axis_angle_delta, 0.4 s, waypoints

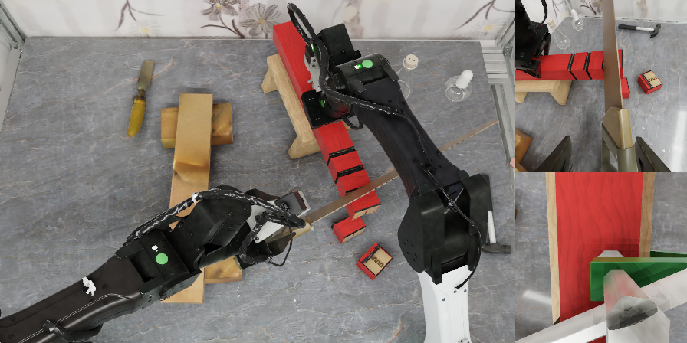R 487 -117 124, 31 11 -94, 33 -94 0, 50. L 243 -29 205, 44 -67 -60, -89 -41 -19, 59. Camera -1 -1 958, 40 1 -92, 1 -100 -1

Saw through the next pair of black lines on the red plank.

right position: 0.0 0.0 -0.7; rotation: -0.34 0.93 -0.12 0.6; gripper: 0.9
left position: -2.2 1.1 -1.4; rotation: -0.56 -0.78 0.27 26.5; gripper: 6.0
